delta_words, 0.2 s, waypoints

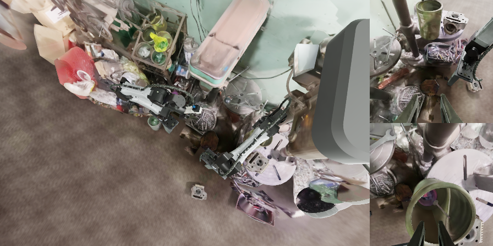R 433 988 216, 32 94 10, 69 -16 -70, 19. L 66 972 295, 81 54 -23, -27 0 -96, 30. Camera 1680, 0 97 25, 100 0 0

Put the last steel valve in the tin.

R left 18 down 5 away 77 tipnear 4 ccw 12 tipleft 4 open 1 L right 0 tipaway 0 close 1
